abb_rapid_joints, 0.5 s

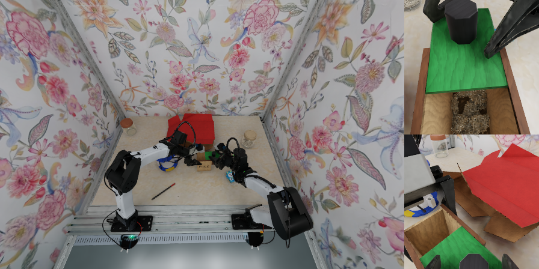R joints 17 73 26 25 -29 -10, 320 -123 146, 64 70 -32, 74 -67 -1, 56. L joints -33 111 75 -20 44 45, 317 -45 102, -5 -80 -59, -100 5 2, 68. Camera -121 -50 881, 63 -1 -78, -2 -100 0
T_ROB_R: MoveAbsJ [16.9,72.6,26.2,25.2,-29.2,-10.3], vmax, fine, tool0;
T_ROB_R: g_MoveTo 56.1;
T_ROB_L: MoveAbsJ [-33.3,110.7,75.4,-20.2,44.5,44.6], vmax, fine, tool0;
T_ROB_L: g_MoveTo 68.0;

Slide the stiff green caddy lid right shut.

T_ROB_R: MoveAbsJ [16.7,72.7,26.1,25.2,-29.0,-10.4], vmax, fine, tool0;
T_ROB_R: g_MoveTo 34.8;
T_ROB_L: MoveAbsJ [-33.2,110.5,75.2,-20.0,43.8,44.3], vmax, fine, tool0;
T_ROB_L: g_MoveTo 57.2;
